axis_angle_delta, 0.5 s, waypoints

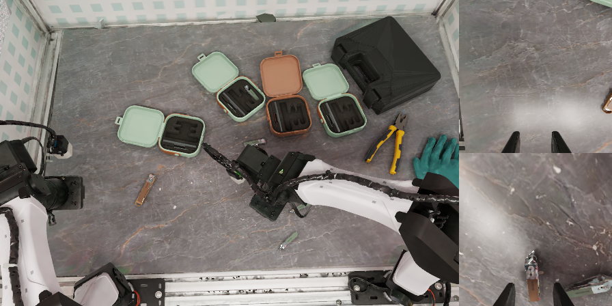R 196 -33 29, 8 8 -99, 81 -58 2, 33. L 215 394 102, 33 0 -94, -1 -100 0, 28. Camera -20 47 880, 37 1 -93, -3 -100 -2

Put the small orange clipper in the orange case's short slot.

right position: 0.0 0.3 -0.2; rotation: 0.72 0.18 0.67 1.9
left gripper: 2.8
